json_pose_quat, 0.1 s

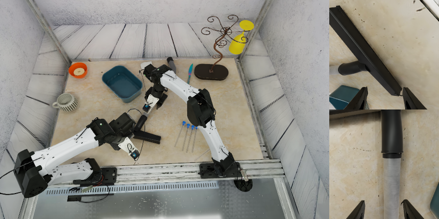R 345 17 81, -15 23 -96, 52 84 13, 53. L 146 149 114, 25 -14 -96, -60 75 -26, 47. Camera -171 -10 968, 48 -3 -88, -5 -100 1
{"right": {"position": [0.345, 0.017, 0.081], "rotation": [0.103, -0.263, -0.955, -0.094], "gripper": 0.053}, "left": {"position": [0.146, 0.149, 0.114], "rotation": [0.096, -0.335, 0.931, -0.107], "gripper": 0.047}}

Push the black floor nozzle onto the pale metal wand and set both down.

{"right": {"position": [0.338, 0.013, 0.095], "rotation": [0.106, -0.250, -0.957, -0.102], "gripper": 0.054}, "left": {"rotation": [0.095, -0.335, 0.931, -0.107], "gripper": 0.048}}
